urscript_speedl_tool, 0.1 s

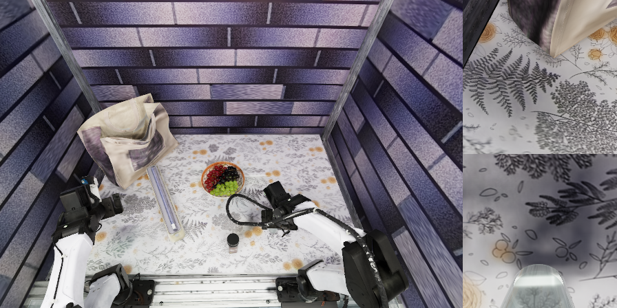R 181 817 353, 1 97 23, 100 0 -2, 80. L -446 720 383, -24 68 70, 94 0 33, 94. Camera 870, 1 76 65, 100 -1 0

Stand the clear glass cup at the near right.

speedl(in_tool([0.004, -0.001, -0.001, 0.00, 0.00, 0.00]), a=5) # right
rq_move(39) # right
speedl(in_tool([0.000, 0.000, 0.000, 0.00, 0.00, 0.00]), a=5) # left
rq_move(0) # left
